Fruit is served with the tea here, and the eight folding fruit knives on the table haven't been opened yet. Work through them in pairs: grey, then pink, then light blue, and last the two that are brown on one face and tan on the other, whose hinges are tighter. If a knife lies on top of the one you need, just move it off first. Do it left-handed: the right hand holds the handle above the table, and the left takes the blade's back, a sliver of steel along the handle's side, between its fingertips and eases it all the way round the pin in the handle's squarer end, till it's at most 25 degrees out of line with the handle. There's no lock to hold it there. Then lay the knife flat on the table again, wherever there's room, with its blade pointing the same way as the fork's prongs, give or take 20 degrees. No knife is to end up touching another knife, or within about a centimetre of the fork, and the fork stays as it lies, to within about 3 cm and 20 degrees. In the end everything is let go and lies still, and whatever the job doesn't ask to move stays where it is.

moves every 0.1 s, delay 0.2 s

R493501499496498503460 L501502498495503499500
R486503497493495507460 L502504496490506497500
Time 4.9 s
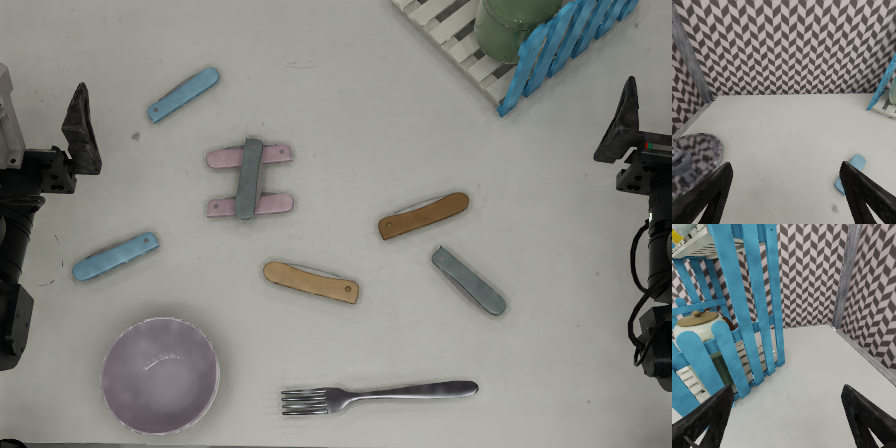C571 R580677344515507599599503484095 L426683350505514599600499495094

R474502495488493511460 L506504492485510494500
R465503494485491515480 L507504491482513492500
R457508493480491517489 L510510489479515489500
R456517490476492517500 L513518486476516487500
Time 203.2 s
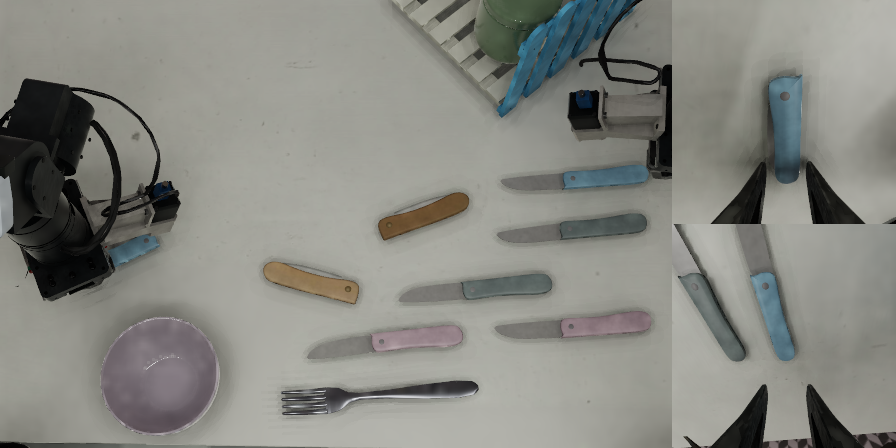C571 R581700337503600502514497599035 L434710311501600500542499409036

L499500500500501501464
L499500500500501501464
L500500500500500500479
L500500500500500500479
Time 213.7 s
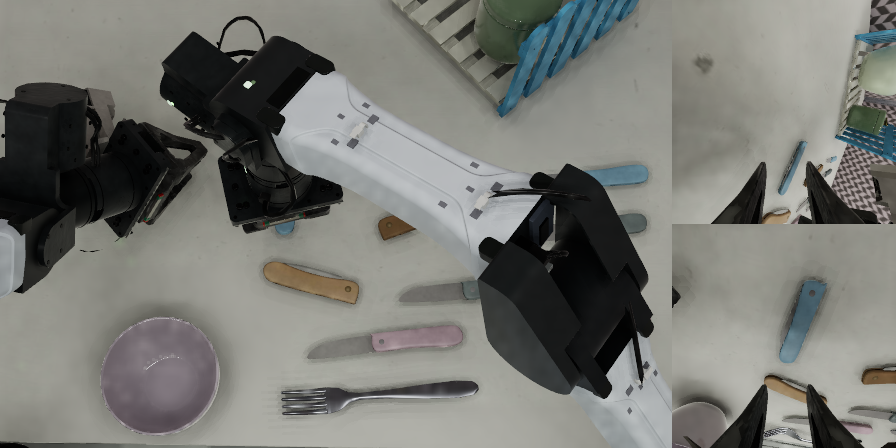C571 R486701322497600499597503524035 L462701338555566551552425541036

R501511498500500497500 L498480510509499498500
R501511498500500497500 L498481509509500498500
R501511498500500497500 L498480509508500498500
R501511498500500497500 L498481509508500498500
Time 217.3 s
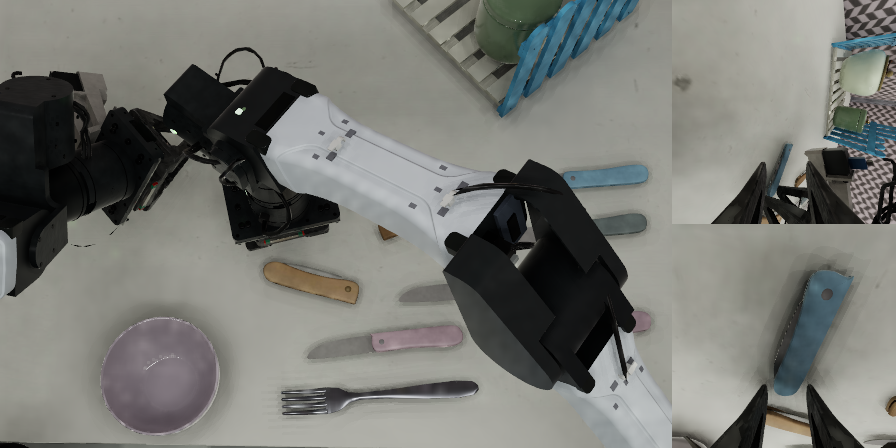C571 R486711321501600498597499523035 L462696340556561556550421535036

hold
R500500500500500501465 L500500500499499500485
R500500500500500501465 L500500500499499500485
R500499500500500501481 L500500500499499500491
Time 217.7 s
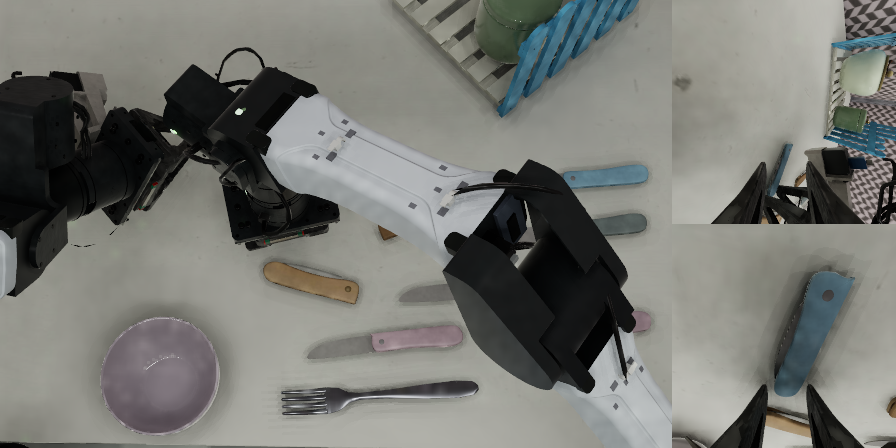C571 R486711321501600498597499523020 L462696340556561556550421535030

R500499500500500500481
R500499500500500500481
hold
R500493500
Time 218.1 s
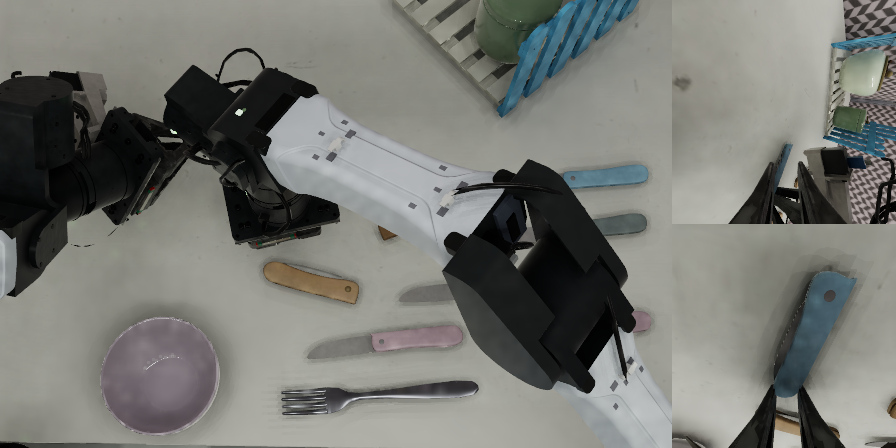C571 R486711321501600498597499523020 L462696340556561556550421535021

R500487501
R500472501
R500457501
R499462501
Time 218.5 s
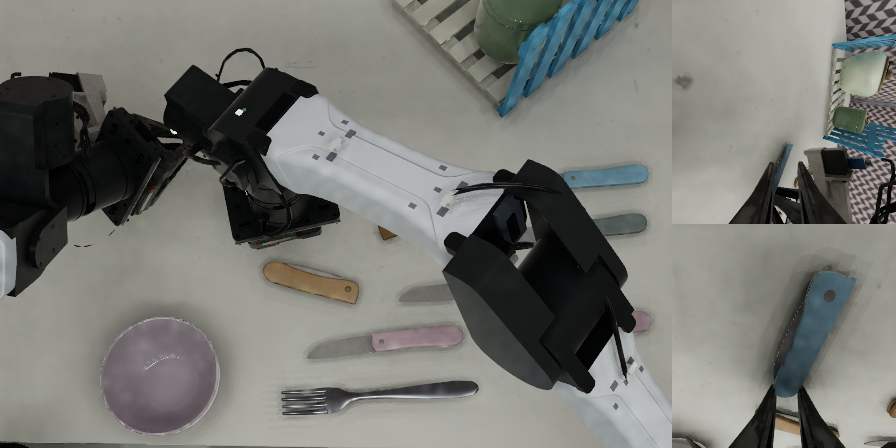C571 R487710321502600498597499523020 L462696340556561556550421536021

R512464495502496502490 L508496496505503499500
R525466489503492502490 L517492491509506497500
R534460486506489504490 L526488484512509496500
R530450492510487508490 L533485480514511494500
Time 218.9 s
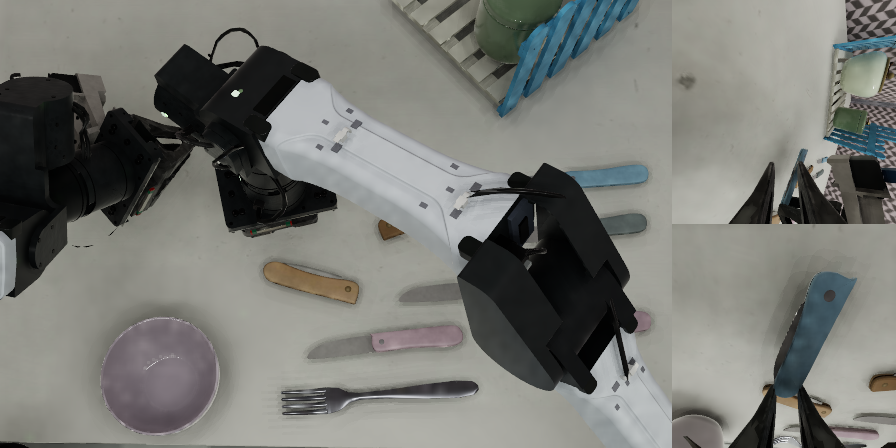C571 R489704319503600496597498524020 L462696339556560557550420534021

R527452497512487510490 L534482481514510493500
R529460499513487509490 L535479481514510492500
R533468497512487507490 L536477480514510491500
R533471496512487506490 L535477481514509491500
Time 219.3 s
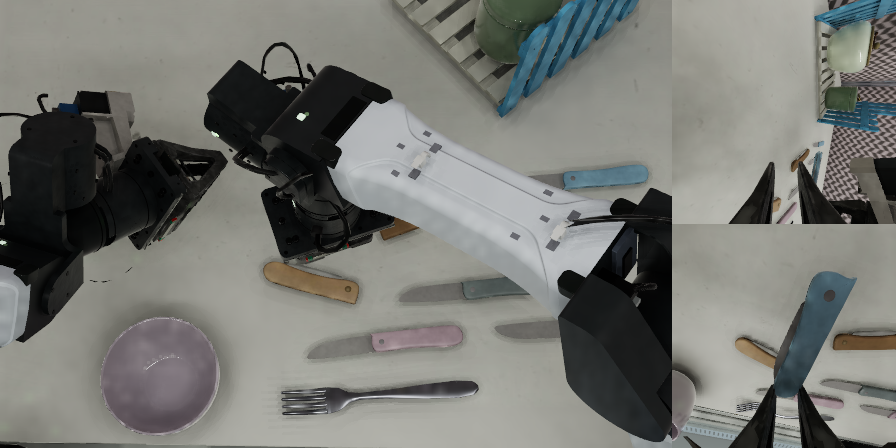C571 R502693312498600503593501536020 L473692330566550556548414519021

R532470496513486506490 L535478481514508491500
R532470497514485507490 L536478481513507490500
R532471496514486506490 L534478482513507490500
R526474499513487505490 L535476483512507489500
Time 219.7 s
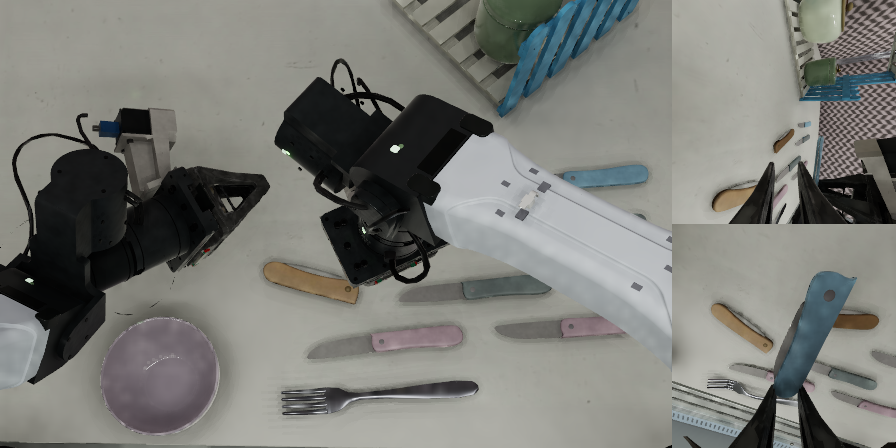C571 R514688307494599510588500547020 L485688322576539552543410505021

R519477501512488504490 L535477484512507488500
R514481503511489503490 L535480484511507489500
R509486504508493503490 L533485485509506489500
R504487505506495503490 L529486488508505490500
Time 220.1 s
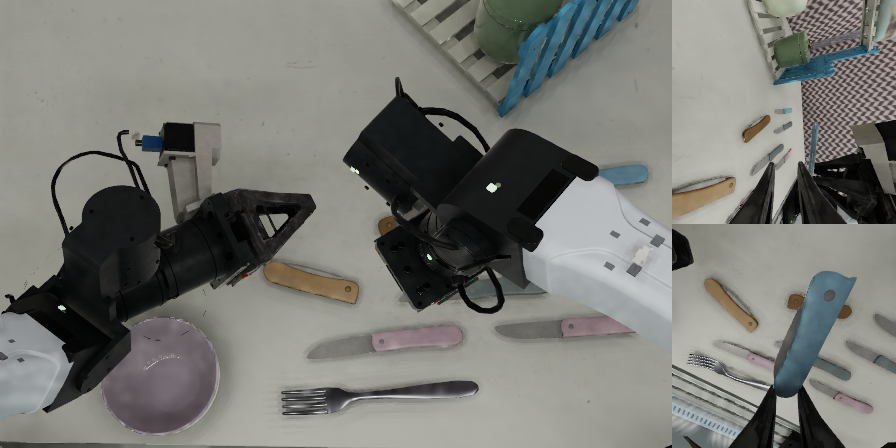C571 R521684305491598516583499555020 L495682316583527548535406493021

R501488507505497503490 L525486491508505490500
R500489506505498503490 L521487494507504491500
R500489506505499503490 L518487495507504491500
R499489505505499503490 L513488497506502493500
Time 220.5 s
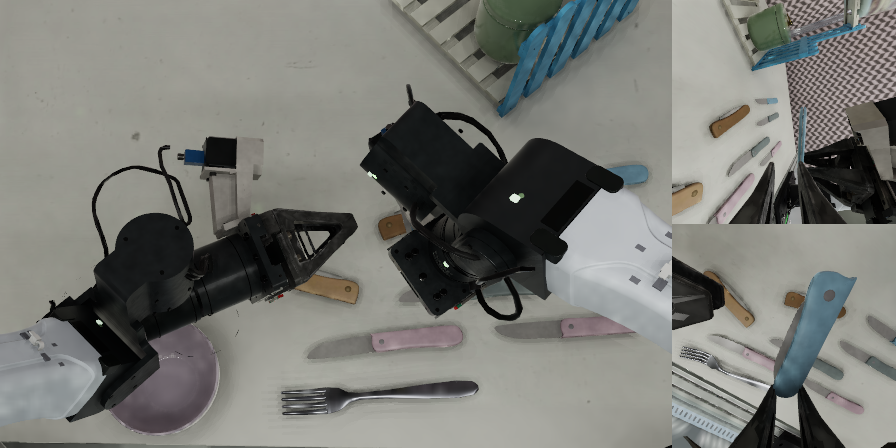C571 R522683305491598517581498558020 L503681312588519544527405487021

R499488505505499503490 L513487499506502493500
R499488505504499503490 L512488499505502494500
R500488505504499503490 L513490499504503494500
R500488505504499503490 L514491499504503495500
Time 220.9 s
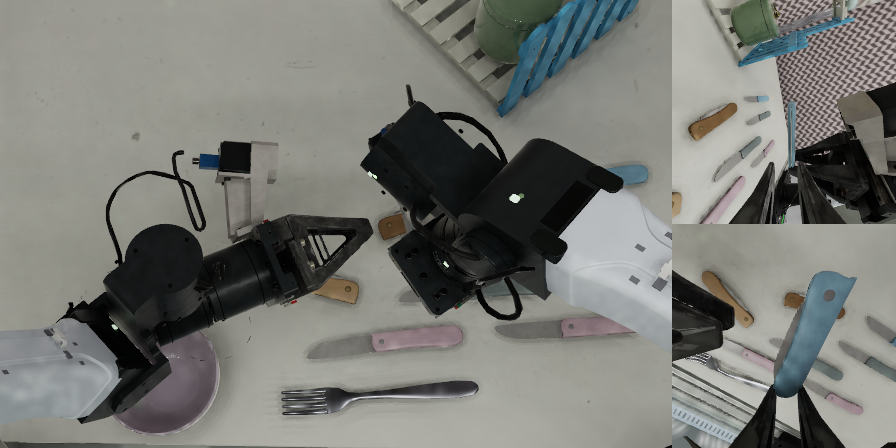C571 R522683305491598517581497558020 L506679311589514543522404483021

R499488505504499503490 L514490499505503494500
R499488505504499503490 L515491498505504494500
R499488505504499503490 L511492498504503495500
R499488505504499503490 L508492499503502496500
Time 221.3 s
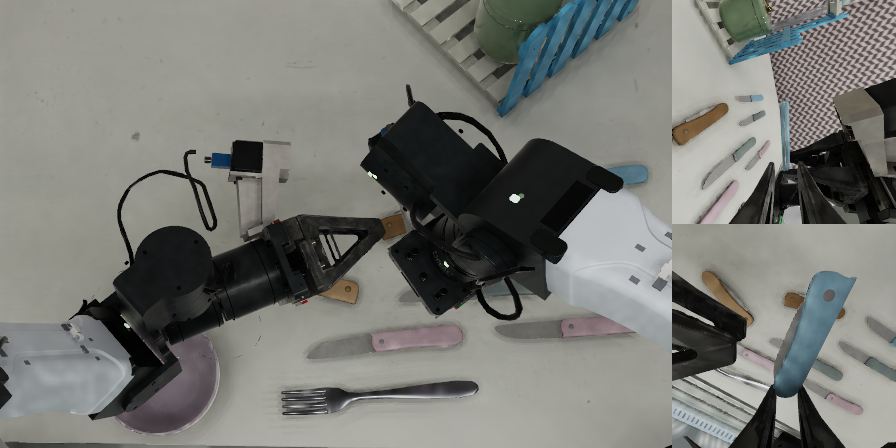C571 R522683305491598517581497558020 L509679311591510541519404481021

R499488505504499503490 L506492499503502497500
R499489505504500503490 L506493499503502497500
R499491504503500503490 L506494498503502497500
R498494504502500502490 L505494498503502497500
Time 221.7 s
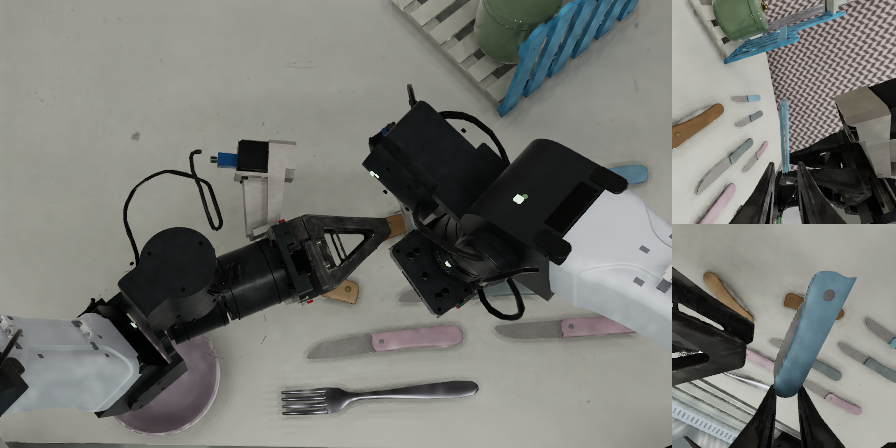C571 R522682306489598519581497559020 L509678311591509541518404481021

R498496503 L505495499502502498500
R498496503 L505496498502502498500
R498496503 L505497499
R498497503 L505497499
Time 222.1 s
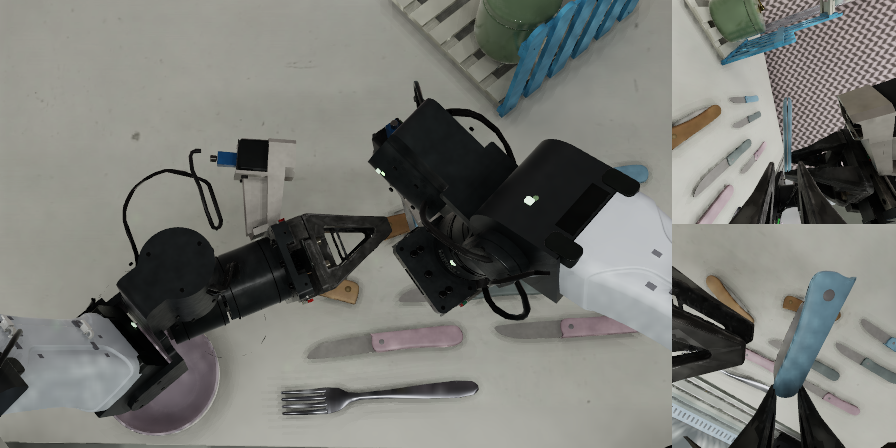C571 R522681306489597520581497559020 L510677311591508541517404480021

R498496503 L505497499
R498496502 L505497499
R498497502 L505497499
R498497502 L504497499
R498497502 L503498499
R497496502 L502498498
R498497502 L502499498
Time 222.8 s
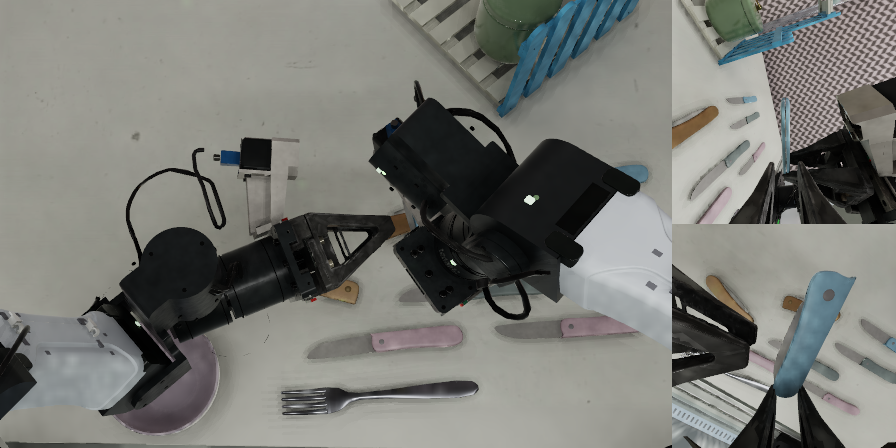C571 R522681306489597520581497559020 L510677311591506540516404479021

R498497502 L502500498
R498497502 L501500499
R498496502
R498497502
R495497500501499501490
R493497498501498501490
R492497496501497501490
R491497495501497501490
R490497493501496501490
R491497494501496501490
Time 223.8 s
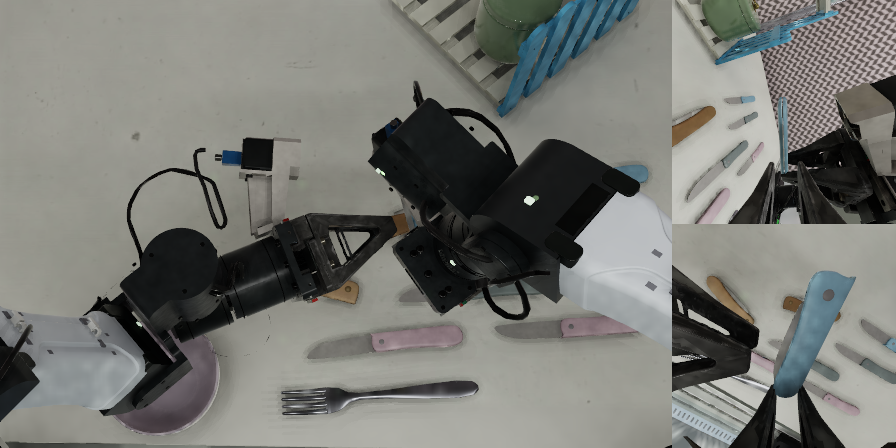C571 R522681305489597520580497559020 L511677311592506540515404479021

R492497495501497501490
R494497497
R495497498
R495497499
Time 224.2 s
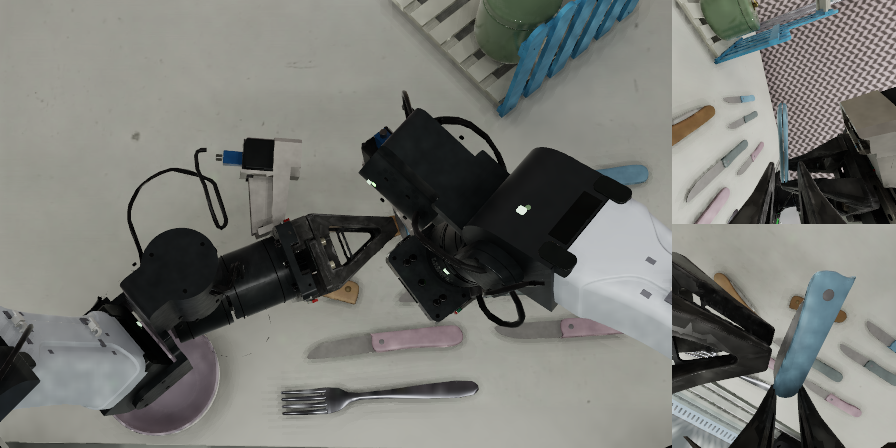C571 R520681304488597519579497561020 L511677311592506539515404479021

R495497499
R495497499
R495497499
R495497499
R496497499
R498498500
hold
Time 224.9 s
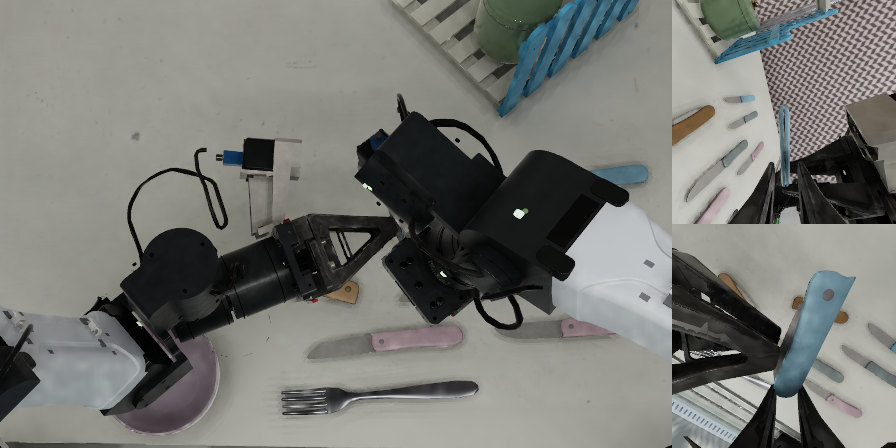C571 R519681304487597520578497562020 L511677311592506539515404479021

hold
hold
L500500500500500500479
L500500500500500500479
L500500500500500500493
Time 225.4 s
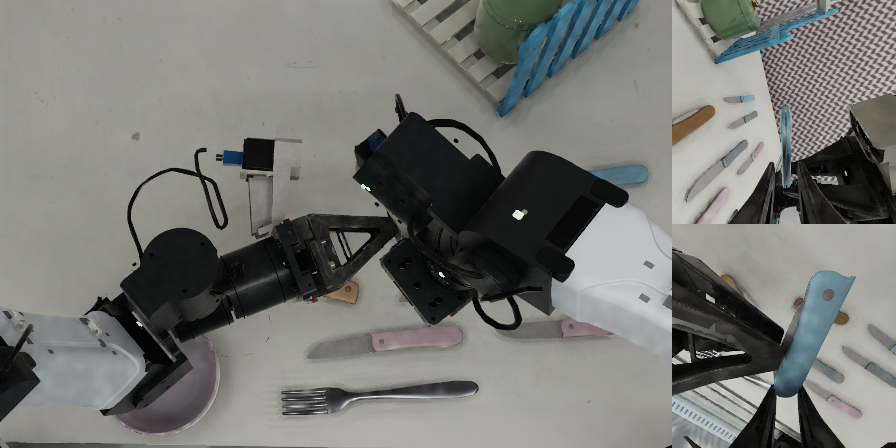C571 R519681304487597520578497562020 L511677311592506539515404479007

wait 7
R501500499500498500490 L500500499
R503500498501495499490 L499500497500502501500
R506500497501490498490 L499500494500504501500
R509500496502486497490 L498501491499506502500
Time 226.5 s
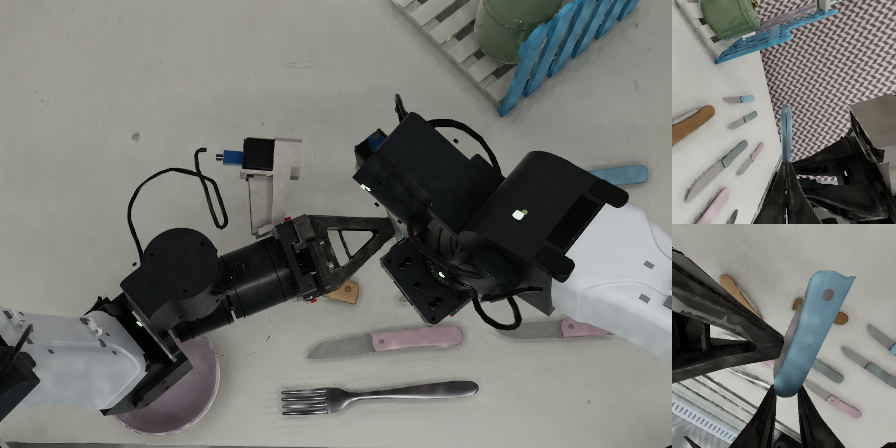C571 R519681304488597521578497563020 L511676311592506539515404478001

R512501495502480496490 L497502487498510503500
R513502495502476495490 L496503483497512505500
R513503495502473495490 L495504481497513505500
R513504495501472495490 L495505480497514506500
